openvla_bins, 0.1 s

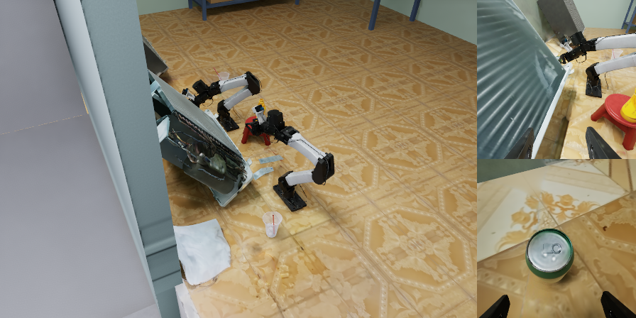R -340 -329 2482, -79 46 42, 2 -65 76, 93. L 64 -186 1960, -68 -28 68, 72 -44 54, 53. Camera 1460, 0 -77 -64

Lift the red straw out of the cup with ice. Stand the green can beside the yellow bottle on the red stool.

128 128 128 128 128 129 251 127 137 106 126 114 113 113
